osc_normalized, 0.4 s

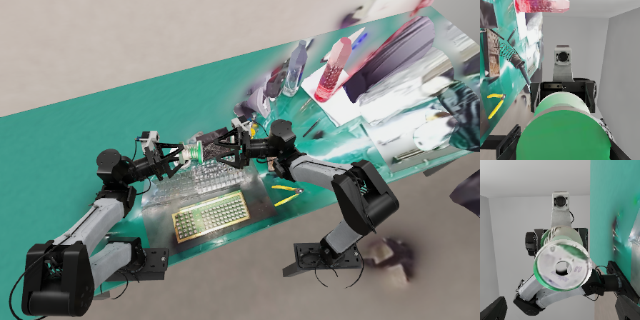R 270 37 244, -4 100 -1, -2 -1 -100, 92. L 262 146 241, 39 -92 -1, 1 -1 100, 66. Camera -110 -3 895, 47 -3 -88, -3 -100 2

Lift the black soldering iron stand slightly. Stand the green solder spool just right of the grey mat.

[-0.002, -0.001, 0.004, 0.002, -0.002, -0.003, -0.97, 0.000, 0.000, 0.000, 0.000, 0.000, 0.000, 0.48]
